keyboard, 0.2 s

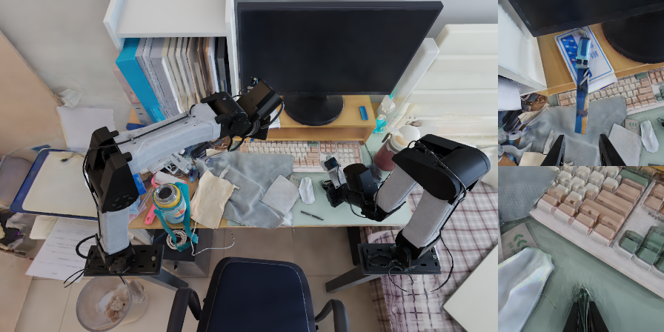R 253 881 407, -38 72 58, 84 1 54, 11. L 8 649 490, 15 79 59, 97 0 -25, 33. Camera 895, -1 88 48, 100 1 0

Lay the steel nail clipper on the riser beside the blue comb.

R> d1 r10 s1 x4
